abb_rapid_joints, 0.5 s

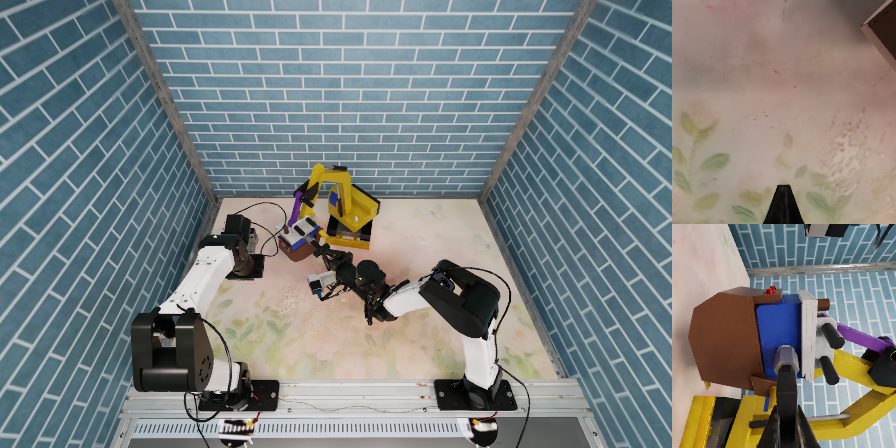R joints 51 116 50 65 7 -89, 353 91 163, 73 68 -2, 3 0 100, 11. L joints 0 81 61 -54 0 0, 300 305 128, 28 0 -96, 0 -100 0, 0. Camera -130 62 874, 64 -1 -77, 0 -100 1
T_ROB_R: MoveAbsJ [50.9,115.9,49.7,65.2,7.5,-89.2], vmax, fine, tool0;
T_ROB_R: g_MoveTo 11.2;
T_ROB_L: MoveAbsJ [-0.2,81.3,61.3,-53.6,-0.4,-0.4], vmax, fine, tool0;
T_ROB_L: g_MoveTo 0.0;

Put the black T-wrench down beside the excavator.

T_ROB_R: MoveAbsJ [50.6,116.1,49.7,65.6,7.7,-89.6], vmax, fine, tool0;
T_ROB_R: g_MoveTo 81.9;
